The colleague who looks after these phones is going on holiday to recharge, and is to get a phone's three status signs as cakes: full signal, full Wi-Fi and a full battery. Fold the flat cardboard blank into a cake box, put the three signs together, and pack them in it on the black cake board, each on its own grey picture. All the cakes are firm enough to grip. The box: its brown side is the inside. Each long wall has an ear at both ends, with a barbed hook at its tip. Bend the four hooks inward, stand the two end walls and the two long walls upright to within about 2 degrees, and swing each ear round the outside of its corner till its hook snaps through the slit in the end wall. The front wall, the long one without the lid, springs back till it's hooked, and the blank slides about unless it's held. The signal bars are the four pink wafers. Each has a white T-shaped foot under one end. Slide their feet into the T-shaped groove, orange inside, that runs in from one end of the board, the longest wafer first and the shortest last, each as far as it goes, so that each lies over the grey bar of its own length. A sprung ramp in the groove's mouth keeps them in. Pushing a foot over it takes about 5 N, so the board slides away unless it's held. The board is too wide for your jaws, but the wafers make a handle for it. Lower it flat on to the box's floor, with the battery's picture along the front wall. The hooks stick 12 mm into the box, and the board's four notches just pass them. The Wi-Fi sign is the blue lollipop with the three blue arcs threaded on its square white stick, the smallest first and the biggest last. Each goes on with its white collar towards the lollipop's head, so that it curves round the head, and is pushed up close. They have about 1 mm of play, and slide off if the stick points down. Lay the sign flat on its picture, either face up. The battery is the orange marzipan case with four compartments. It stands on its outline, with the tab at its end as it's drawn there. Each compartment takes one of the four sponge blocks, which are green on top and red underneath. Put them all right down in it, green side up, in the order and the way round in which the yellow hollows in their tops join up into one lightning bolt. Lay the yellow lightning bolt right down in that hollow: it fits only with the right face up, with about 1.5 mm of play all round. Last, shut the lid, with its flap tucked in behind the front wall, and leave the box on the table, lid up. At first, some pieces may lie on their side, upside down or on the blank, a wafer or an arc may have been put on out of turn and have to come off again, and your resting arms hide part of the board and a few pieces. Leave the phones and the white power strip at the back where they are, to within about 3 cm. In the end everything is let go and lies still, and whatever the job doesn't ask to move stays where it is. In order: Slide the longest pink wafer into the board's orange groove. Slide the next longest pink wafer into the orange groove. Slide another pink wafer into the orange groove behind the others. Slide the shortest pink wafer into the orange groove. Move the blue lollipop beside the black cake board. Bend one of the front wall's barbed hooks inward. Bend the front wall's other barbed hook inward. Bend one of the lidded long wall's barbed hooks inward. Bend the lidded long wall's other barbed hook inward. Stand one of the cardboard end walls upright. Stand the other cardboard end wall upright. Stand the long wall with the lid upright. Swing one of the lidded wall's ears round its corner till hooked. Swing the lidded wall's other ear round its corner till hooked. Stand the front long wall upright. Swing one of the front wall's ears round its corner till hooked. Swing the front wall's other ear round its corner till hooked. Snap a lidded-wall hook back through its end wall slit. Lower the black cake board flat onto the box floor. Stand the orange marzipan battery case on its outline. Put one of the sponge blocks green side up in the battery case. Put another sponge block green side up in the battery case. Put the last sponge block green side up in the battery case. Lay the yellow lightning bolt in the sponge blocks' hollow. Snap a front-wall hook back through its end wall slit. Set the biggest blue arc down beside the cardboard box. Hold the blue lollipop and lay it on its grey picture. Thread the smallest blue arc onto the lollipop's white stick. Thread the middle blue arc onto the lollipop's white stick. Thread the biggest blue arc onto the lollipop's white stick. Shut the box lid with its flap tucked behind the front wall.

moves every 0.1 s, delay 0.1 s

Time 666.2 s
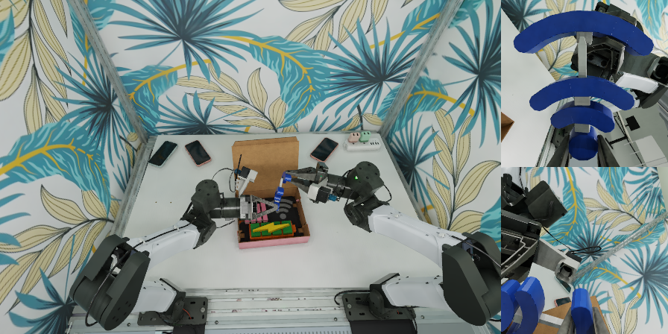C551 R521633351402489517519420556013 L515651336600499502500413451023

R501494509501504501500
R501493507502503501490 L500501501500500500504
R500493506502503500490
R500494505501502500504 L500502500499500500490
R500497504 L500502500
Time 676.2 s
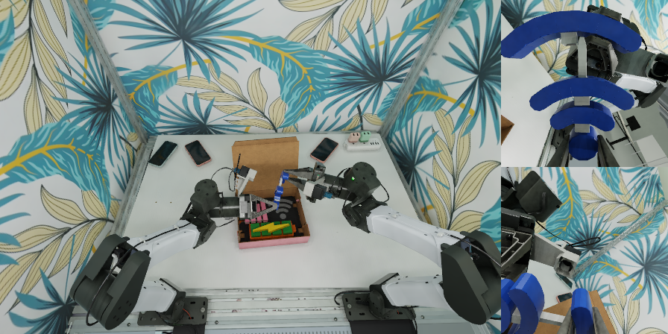C551 R520634353403489522522423560013 L515650337600498502499414449023

L500503500499500501504
R500498500500500501490 L500503500
R499495501502500500490 L500503500499500501490
R498491501503501499504 L500503500
R498488501505501499500 L500503500499500501504
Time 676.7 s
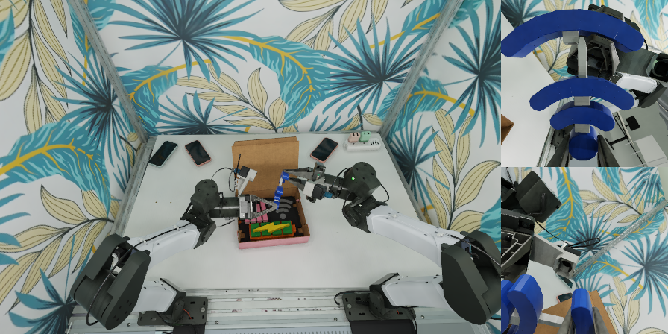C551 R520634353403489522522423560013 L515650337600498502499414450023

R497487501506501499500 L500503500
R498490500505501499490 L500502500499500501490
R500498501502501498490 L500498500
R501505502500501498504 L500495500502499499504
R501506502 L500494501503499498500
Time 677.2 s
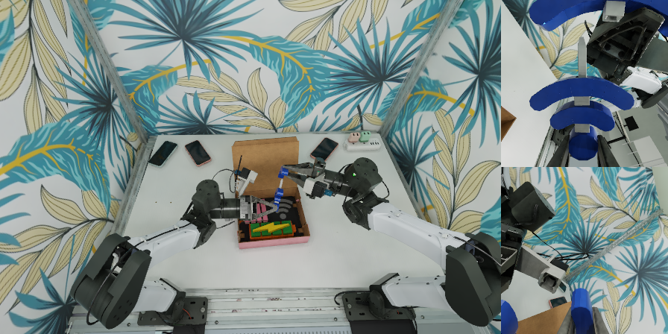C551 R519629352403487521522420556013 L515652336600500502501412453023

R501505502 L500494500503500498490
R501505502500501498490 L500494500503500498490
R501504502 L500495500502500499504
R501504502499501499504 L500496500
R500502501 L500497500
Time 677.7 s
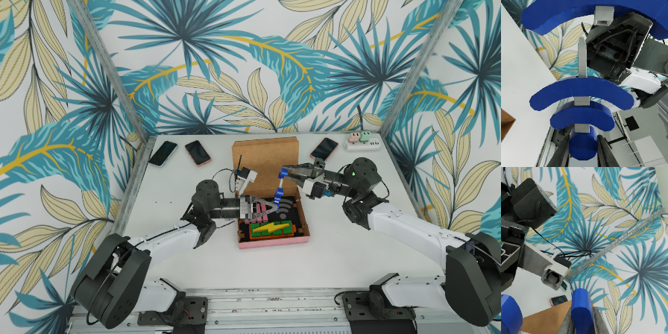C551 R518630353403489521521420556013 L515652336600500502501412452023

L500497500501500499490
R501500501500501500490 L500497500
L500497500501500499504
R501500501500501500504
hold
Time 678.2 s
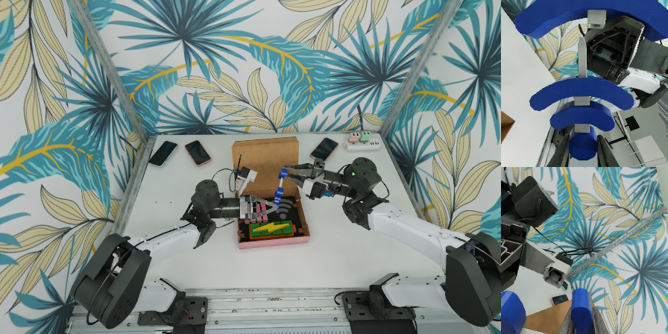C551 R518631353403489521521420556013 L515651336600499502500413451023

L500500500500500500490
R500500501500500500490
R500503501499500500490 L500500500500500500504
R501506502498500501504
R501508502497499501500
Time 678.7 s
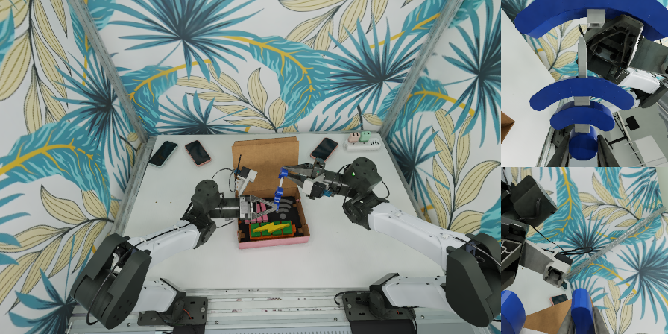C551 R519630353403489521521420556013 L515651336600499502500413451023

R501510503496499501500 L500500500500500500490
R500511503496499501490
R500512502496499500490 L500500500500500500504
R499510501496499500504
R499509501496499500500
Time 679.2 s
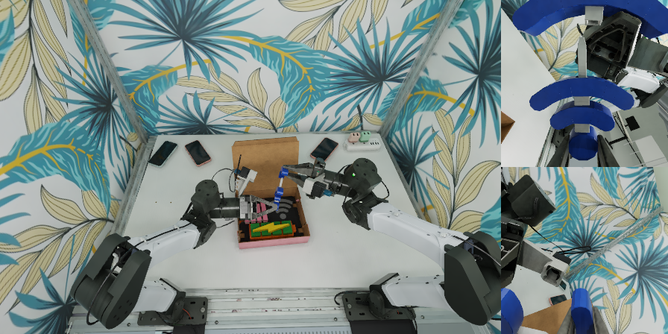C551 R519631353403488522522420556013 L515651336600499502500413451023

R499509501496499500500 L500500500500500500490
R499509501497499500490
R500508501497499500490 L500500500500500500504
R500506500498499500504
R500502499
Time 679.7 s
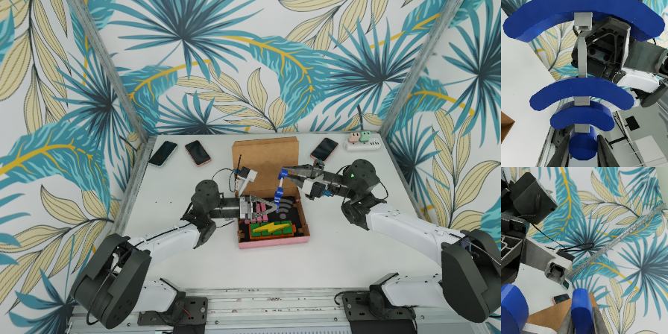C551 R519633354403489522522422558013 L515651336600499502500413451023

L500500500500500500490
R500500499500499500490
L500500500500500500504
R500501500500499500504
hold
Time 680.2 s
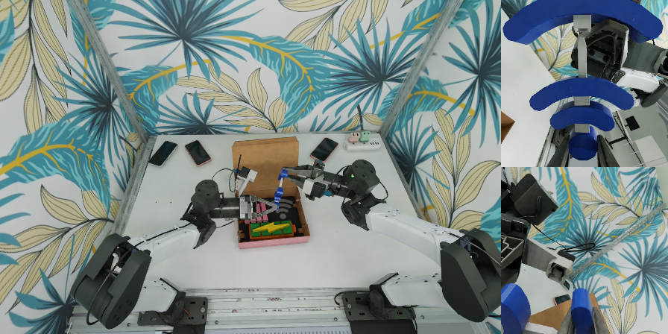C551 R519633353403488521522422559013 L515651336600499502500413451023

L500500500500500500490
R500500500500500500490
L500500500500500500504
R500499500500501500504
R499499499 L500500500500500500490
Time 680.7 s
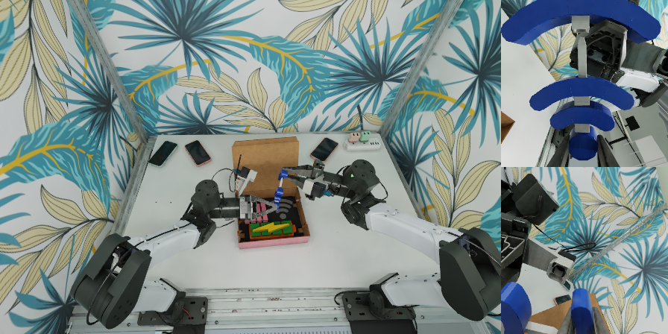C551 R519633353403488520522422559013 L515651336600499502500413451023

hold
R499499499500501500490 L500500500500500500504
R500500499
R499500498500501500504
R499501496 L500500500500500500490
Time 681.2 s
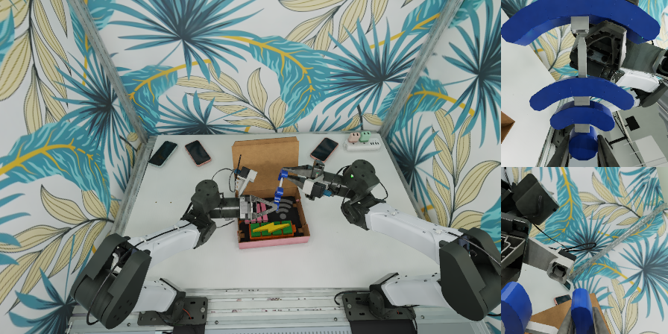C551 R519633353403488520522422559013 L515651336600499502500413451023

R498501494
R498500493501501500490 L500500500500500500504
R497499491
R497498491502500500504
R497498492 L500500500500500500490
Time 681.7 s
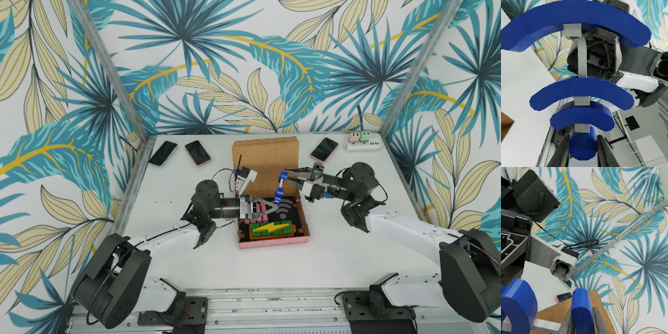C551 R519635353403489523523423560013 L515651336600499501500413451023

R497498493
R497498492502498500490 L500500500500500500504
R497498492
R497498492502498500504 L500500500500500500490
R497498493
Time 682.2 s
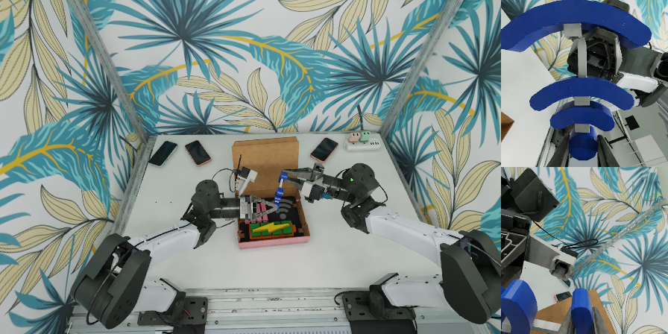C551 R519635353404488524524423559013 L515651336600499501500413451023

R497498494501498500490 L500500501500499500504
R498500495
R499501497500498500504 L499500502500499500490
hold
R501500502 L500500499500500500504
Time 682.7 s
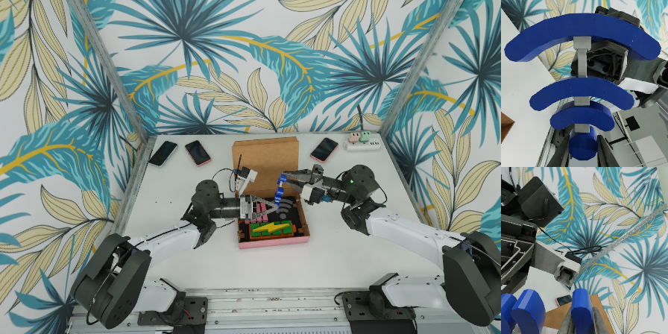C551 R518634350403488521522422559013 L515651336600499502500413451023

R501499504500502500490
R501499504 L500501499499501501490
R501499504500502500504
R501499504 L500500499499500501504
R501499504500502500490
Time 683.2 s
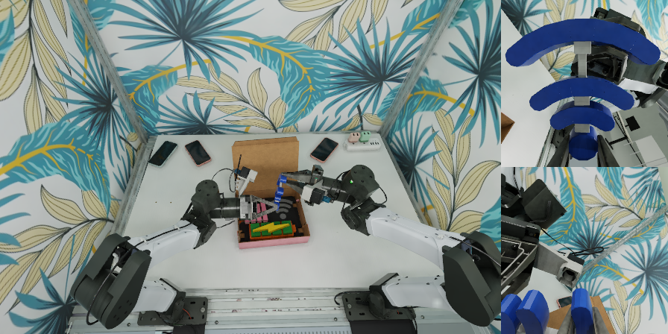C551 R518634350403488520521422559013 L515651336600499502500413451023

R501499504
R501499504500502500504 L500500501500500500490
R501499503
R501499502 L500500501501500500504
R500499501500500500490
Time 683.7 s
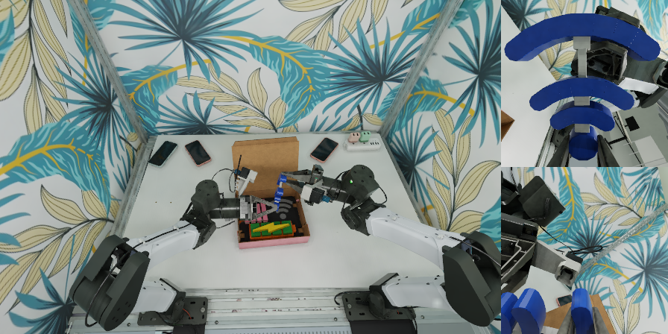C551 R518635351403489521522422559013 L515651336600499502500413452023

L500500500501500500490
R500498500500500500504 L500499501
R499500498 L500499500501500500504
R499501495501499501500
R499503492501499501490
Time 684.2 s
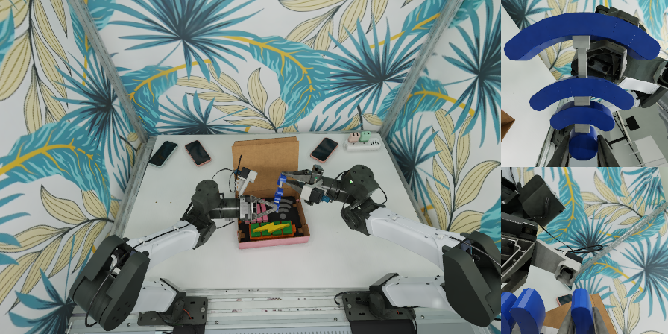C551 R518635351403489521522422559013 L515651336600500502501413451023

R498505489 L500499501501500499490
R498506489501499501504
R499504491 L500499500500500499504
R500503494501499500514 L501499500
R500503494501499500509
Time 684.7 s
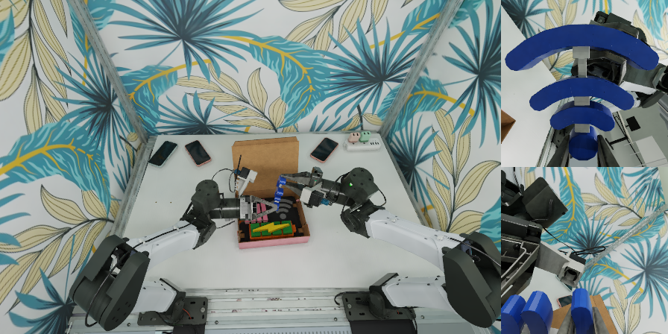C551 R517635349403488521522422558015 L515651336600500502501413451023

R500503494 L500500501500500500490
R500503495
R500502496 L500501500499500500504
R500501497
R500500498
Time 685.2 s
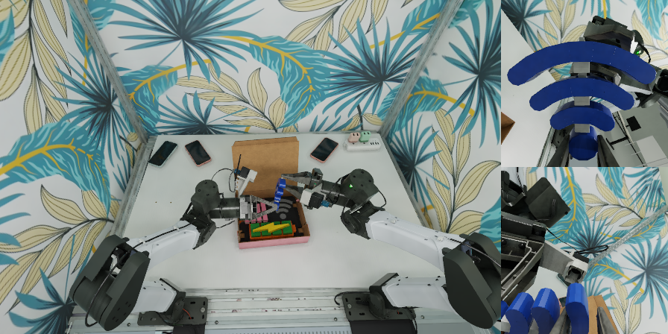C551 R517636348403488521522422558022 L515651336600499502500413450023

L500501500499500500490
hold
R509501497 L500502500499500501504
R519503495
R534505491
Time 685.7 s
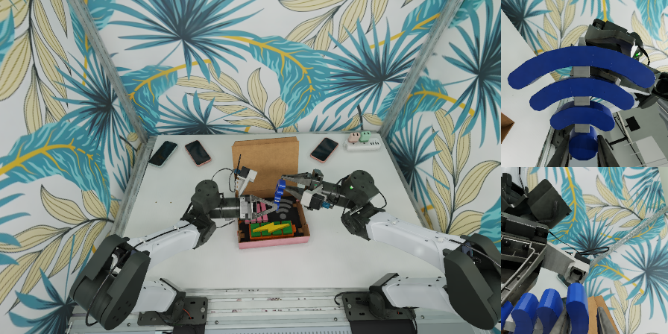C551 R518636347403488521522421558022 L515651336600499502500413451023

R544506490 L500501500500500500490
R532505491498498500500
R514503492497496500500 L500500500500500500504
R501502494497495500500
R499504497496496499500 L500501500500500500490
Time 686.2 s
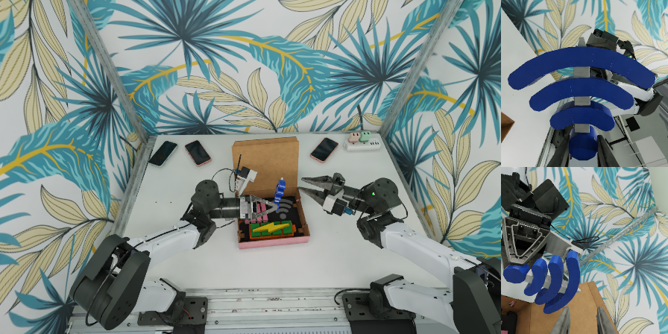C551 R531637345404486523524420555022 L515651336600499502500413451023

R499504499496498499500
R500504500496498499500 L500500500500500500504
R500504501496499500500
R500503501496499500500
R499503501 L500501500500500500490
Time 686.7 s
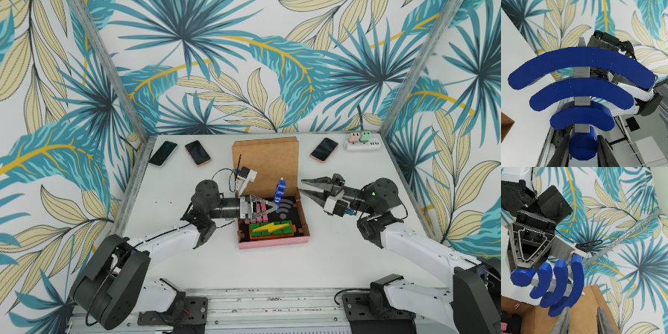C551 R531637344403487520522421557022 L515651336600499502500413451023

R500503502
R500502502 L500500500500500500504
hold
hold
L500500500500500500490
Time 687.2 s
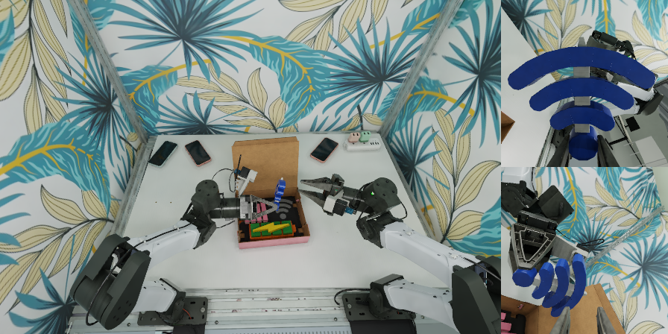C551 R531638344403488520522422559022 L515651336600499502500413451023

hold
R510505501493507499500 L504511507499494512504
R519511501486513497500 L508522514498487524500
R529516501479520496500 L510531519497481534490
R532521503474523496500 L508537520497478540490
